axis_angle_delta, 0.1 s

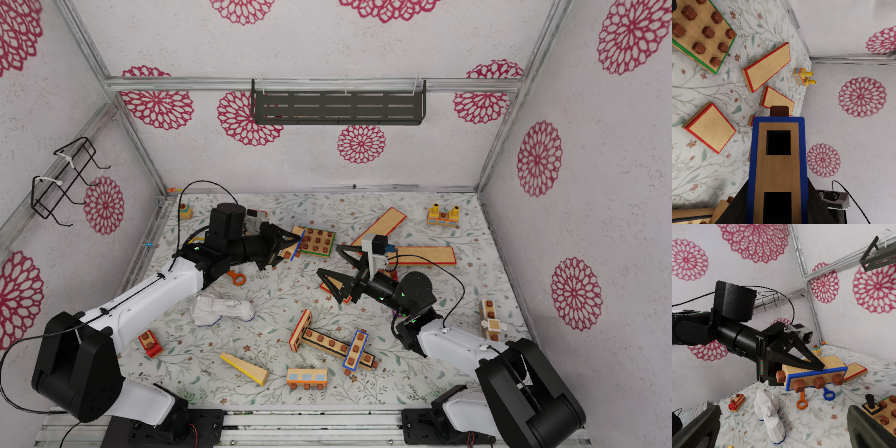R 275 -51 269, 47 86 18, 86 -40 -32, 92. L 358 48 221, 46 -74 -49, 23 -43 87, 31. Camera -130 -65 890, 63 1 -77, 0 -100 -1

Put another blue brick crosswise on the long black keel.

right position: 0.0 0.0 0.0
left position: -2.7 -2.5 4.1; rotation: -0.75 0.02 -0.67 8.8; gripper: 0.0
